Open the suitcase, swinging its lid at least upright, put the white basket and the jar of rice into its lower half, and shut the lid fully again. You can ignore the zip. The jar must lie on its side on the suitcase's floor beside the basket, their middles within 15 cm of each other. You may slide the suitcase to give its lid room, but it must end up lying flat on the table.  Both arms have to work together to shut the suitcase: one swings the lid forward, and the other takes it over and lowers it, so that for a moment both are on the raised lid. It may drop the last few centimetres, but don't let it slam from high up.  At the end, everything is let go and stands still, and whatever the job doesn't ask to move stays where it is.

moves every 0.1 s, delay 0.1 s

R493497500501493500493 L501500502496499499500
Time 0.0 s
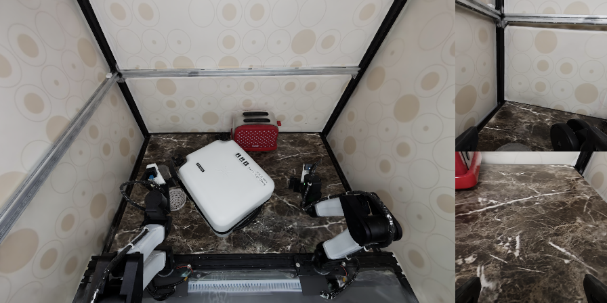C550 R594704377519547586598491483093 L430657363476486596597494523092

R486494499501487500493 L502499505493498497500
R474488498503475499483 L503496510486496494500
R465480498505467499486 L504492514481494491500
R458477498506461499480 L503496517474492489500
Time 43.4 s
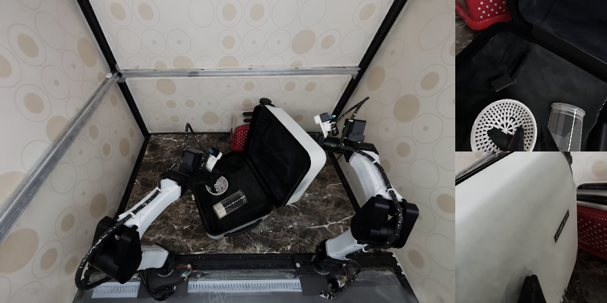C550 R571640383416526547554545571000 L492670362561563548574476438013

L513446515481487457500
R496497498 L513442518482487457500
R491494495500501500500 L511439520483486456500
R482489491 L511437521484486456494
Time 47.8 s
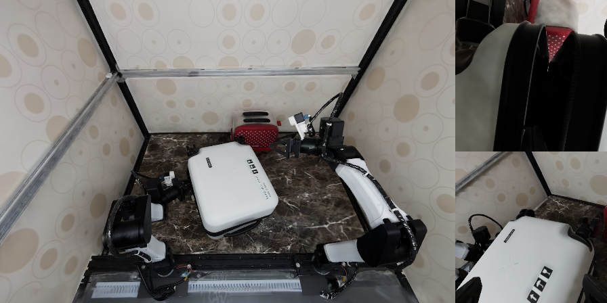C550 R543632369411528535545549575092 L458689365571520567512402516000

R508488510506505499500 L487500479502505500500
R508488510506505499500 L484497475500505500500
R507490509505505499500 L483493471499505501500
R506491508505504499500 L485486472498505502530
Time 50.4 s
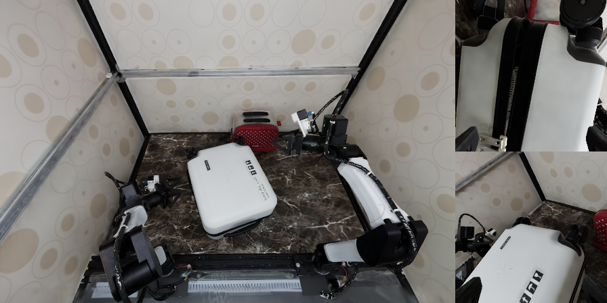C550 R545630372412527540548545575092 L446679352572525564517403519092

L499496500
L500496500
L499496501
L500496501
L500496501
L500496501
L500496501
L500496501
L500496501
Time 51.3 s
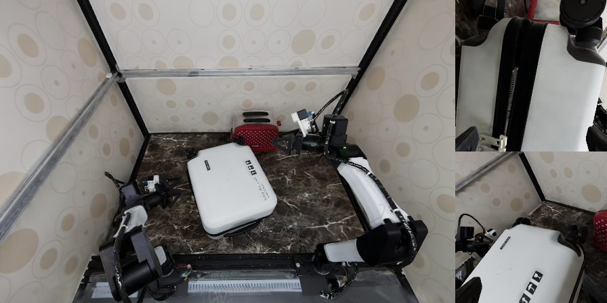C550 R545630372412527540548545575092 L446679352572525564517403518092

L500497500
hold
hold
hold
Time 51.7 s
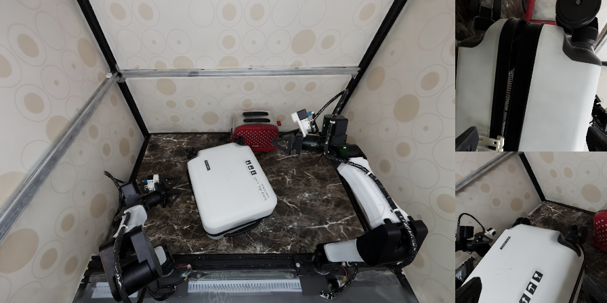C550 R545630372413527540548545575092 L446678352573524564517403518092

hold
hold
hold
hold
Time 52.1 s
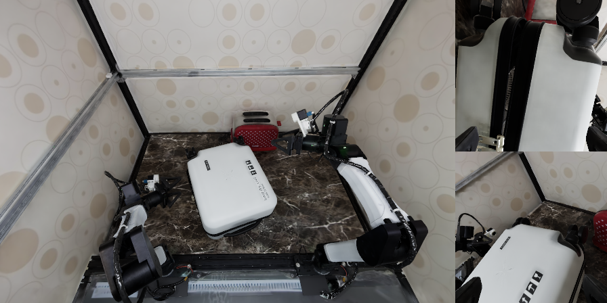C550 R545630372413527540548545575092 L446678352573524564517403518092

hold
hold
hold
hold
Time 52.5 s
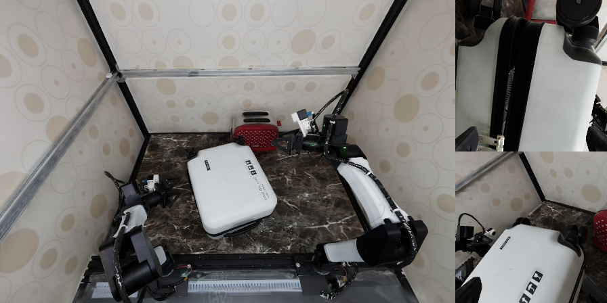C550 R545630372413527540548545575092 L446678352573524564517403518092

hold
hold
hold
hold
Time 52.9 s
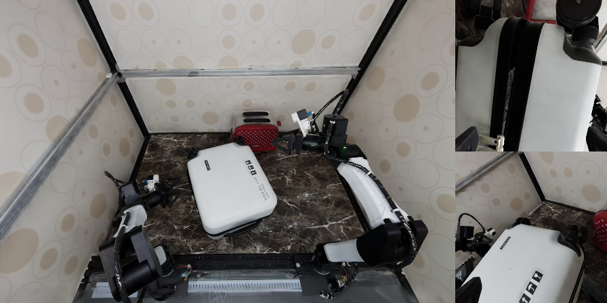C550 R545630372413527540548545575092 L446678352573524564517403518092

done
